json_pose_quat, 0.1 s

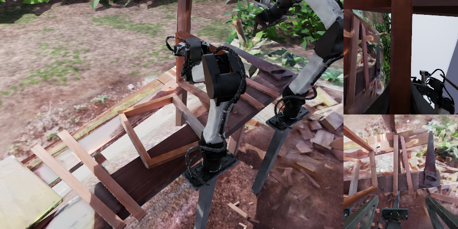R 273 -273 312, 46 1 -89, 2 -100 0, 94. L 362 -27 262, 51 -86 -3, 2 -2 100, 26. Camera -363 667 814, 59 -42 -69, -58 -82 0
{"right": {"position": [0.273, -0.273, 0.312], "rotation": [0.001, -0.971, -0.011, -0.239], "gripper": 0.094}, "left": {"position": [0.362, -0.027, 0.262], "rotation": [0.672, 0.692, 0.193, 0.181], "gripper": 0.026}}

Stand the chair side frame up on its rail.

{"left": {"position": [0.361, -0.026, 0.246], "rotation": [0.663, 0.700, 0.196, 0.177], "gripper": 0.000}}
